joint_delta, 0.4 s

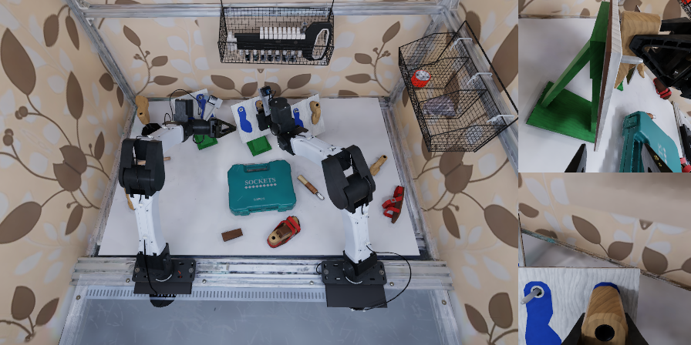R joints 29 123 88 13 4 0, 550 -12 177, 84 39 -37, 43 -90 2, 29. L joints -6 128 89 -7 65 -2, 496 105 133, 20 -93 -31, -66 -36 66, 46. Camera -122 -27 947, 47 3 -88, 1 -100 -2

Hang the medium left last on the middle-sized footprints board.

R502518523488513517471 L500500500500500500501
